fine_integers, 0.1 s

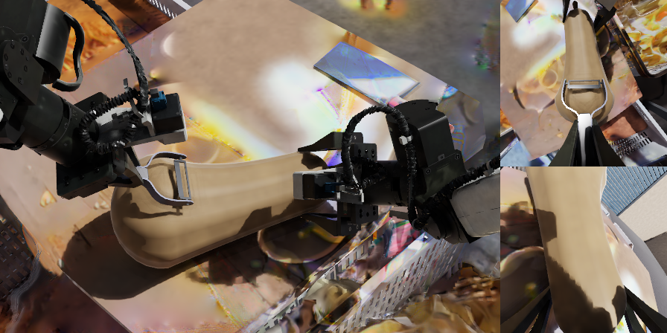R 470 -10 39, 40 83 -38, 79 -11 60, 86. L 418 191 184, 18 -31 -93, -98 -10 -15, 17. Camera 17 2 702, 60 8 -80, -6 -99 -15
47028,-955,3920,-14900,-19195,-16007,8591,41839,19076,18434,21851,-20329,5301,1733

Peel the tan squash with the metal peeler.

47028,-955,3920,-14901,-19193,-16005,4572,40675,22463,18258,20800,-20807,4917,0
